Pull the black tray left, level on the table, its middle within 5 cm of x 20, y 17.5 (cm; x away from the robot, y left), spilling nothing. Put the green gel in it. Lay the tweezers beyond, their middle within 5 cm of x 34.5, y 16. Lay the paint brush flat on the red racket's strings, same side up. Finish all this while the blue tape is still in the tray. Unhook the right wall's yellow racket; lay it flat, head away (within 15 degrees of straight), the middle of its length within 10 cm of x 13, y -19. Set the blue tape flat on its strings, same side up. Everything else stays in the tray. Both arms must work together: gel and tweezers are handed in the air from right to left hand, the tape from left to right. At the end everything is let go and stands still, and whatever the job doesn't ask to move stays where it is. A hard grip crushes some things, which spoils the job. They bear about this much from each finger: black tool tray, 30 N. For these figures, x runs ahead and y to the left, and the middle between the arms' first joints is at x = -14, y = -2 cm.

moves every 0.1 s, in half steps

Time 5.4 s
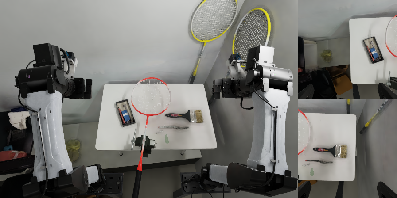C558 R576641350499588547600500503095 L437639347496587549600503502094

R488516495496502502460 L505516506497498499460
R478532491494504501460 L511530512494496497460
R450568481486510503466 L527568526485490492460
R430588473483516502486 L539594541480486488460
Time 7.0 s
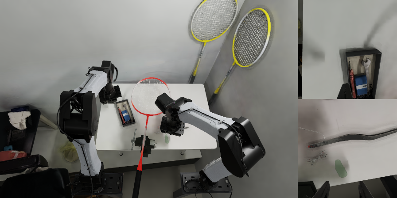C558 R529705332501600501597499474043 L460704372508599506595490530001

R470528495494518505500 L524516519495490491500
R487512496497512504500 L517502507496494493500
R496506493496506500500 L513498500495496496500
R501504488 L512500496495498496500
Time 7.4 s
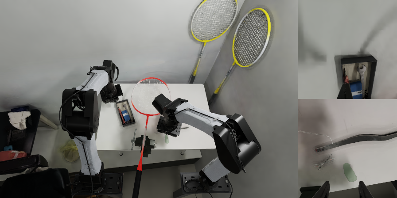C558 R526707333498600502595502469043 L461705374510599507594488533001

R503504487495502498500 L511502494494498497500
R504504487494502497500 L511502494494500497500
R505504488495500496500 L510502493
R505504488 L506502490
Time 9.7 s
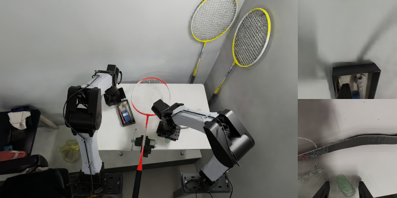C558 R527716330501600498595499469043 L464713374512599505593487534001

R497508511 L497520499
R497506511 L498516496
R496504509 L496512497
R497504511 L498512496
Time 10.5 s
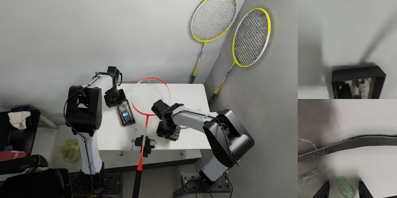C558 R527716330501600498595499469043 L465715374512599505593487534001

R497504508
R497504508
R497504508
R497504508
R497504508504498503495
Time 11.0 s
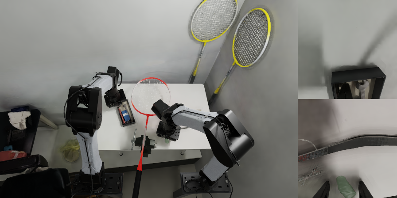C558 R527716330501600498595499469042 L465715374512599506593487534001

R497504508504498503495
R497504508504500503494
R499504507503500501494
R501504506502500499494
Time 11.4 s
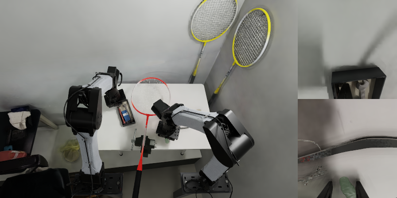C558 R526716331499600499595501469034 L465715374512599505593487534001

R503502505502500499494
R505502504502500499494
R504502503500500500494
R504502503500500500494
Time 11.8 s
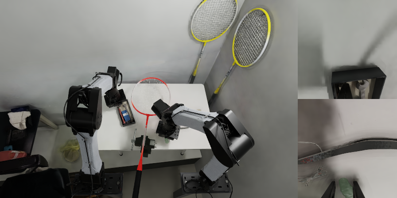C558 R526717331499600500595501469026 L465715374512599505593487534001

R504502503499500498494
R503502501499500498494
R503502501499500498494
R502502499499500498494
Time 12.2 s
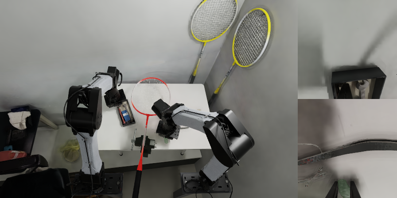C558 R526717331499600500595501469018 L465715374512599505593487534001

R502502499499500498494
R502502499499500498494
R502502499499500498495
R502502499499500498495
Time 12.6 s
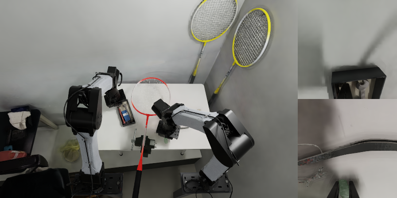C558 R526717331499600500595501469016 L465715374512599505593487534001

R502490499499500498507 L489498497497494506500
R502476499 L479498495494488510500
R505444504500502500500 L465498493494476510500
R506414512503506501500 L453498495495466507500
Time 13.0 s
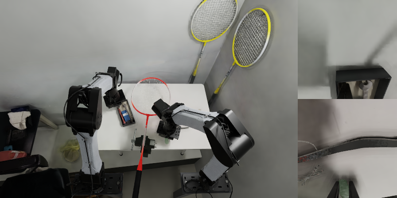C558 R527715331501600498595499469016 L463715373509599504591490540001

R506388533507510505500 L434498494497452504500
R505376545513512507500 L414498490497442504500
R496384549510510506500 L406496488500440504500
R486394548508508503500 L405492491501444506505
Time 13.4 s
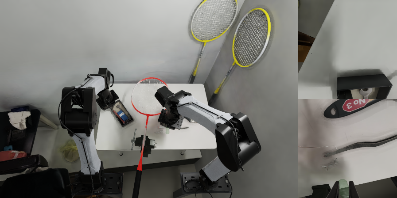C558 R527699339497600504593504463016 L453716371508600504578491562001

R468406551504502500500 L425492494503458505505
R456422554503500496500 L443492498503470505500
R449438553500498496500 L463480499503482505500
R444446554499496494500 L476468501503490505500
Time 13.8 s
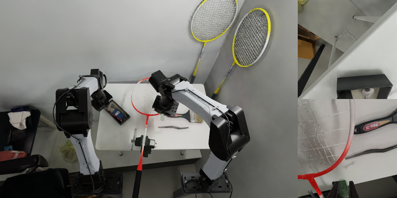C558 R520689351498600507593505464016 L446716370507600504569492572001

R441450551502494495500 L480446501505494504500
R442454553502496495500 L483426502505496504500
R458466535 L483418506506496503500
R472472524 L487422509506496503500
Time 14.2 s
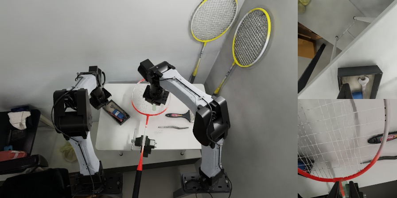C558 R510685361499600508594504466016 L446710370507600505568492573001

R488480504 L487446505504496503500
R492480497 L488464499
R495482494 L488474499
R491480496 L488474502
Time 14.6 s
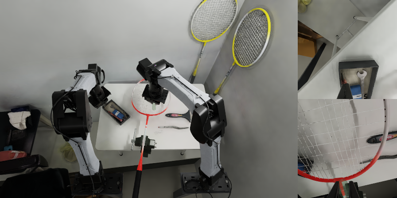C558 R511684361501600506594501466016 L446707369507600503568493573001

R490480498 L488474506506498503500
R490480498 L488474506506498503500
R491484500 L488476508506498503500
R495492498 L493480508
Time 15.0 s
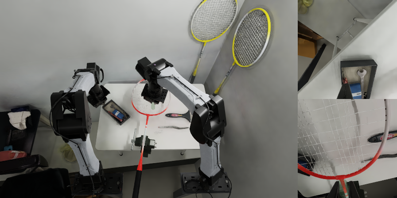C558 R509683361500600507594502466016 L444705370505600505567492574001

R498494501 L496490505
R500496500
hold
hold
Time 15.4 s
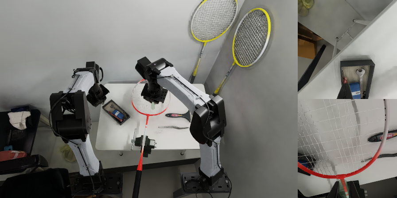C558 R509682361500600507594502466016 L444704370505600506567492574001

hold
L512498494506504503540
L526492489514508506540
L556480473530518514529
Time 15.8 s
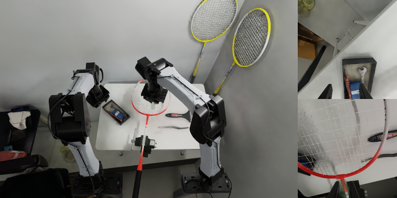C558 R509682361500600507594502466016 L445703368503600509568492573043

L585468468544526520509
L602460467558534524500
L603456478566534527500
L596458486568530528500
